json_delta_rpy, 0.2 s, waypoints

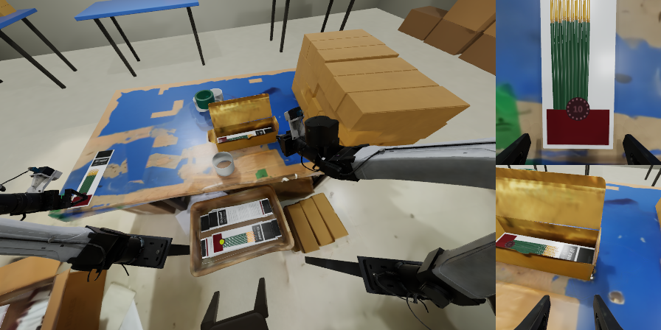R 413 -70 129, 79 45 -43, 50 -87 0, 43. L 136 727 35, 37 9 -93, 22 -98 -1, 91. Camera 31 17 528, 52 8 -85, 8 -100 -4

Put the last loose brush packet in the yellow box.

{"right": {"position": {"x": -0.2, "y": -0.1, "z": -0.3}, "grip": 0.45}, "left": {"position": {"x": -2.7, "y": -6.4, "z": -23.8}, "rotation": {"roll": -0.6, "pitch": 0.3, "yaw": 0.1}, "grip": 0.97}}
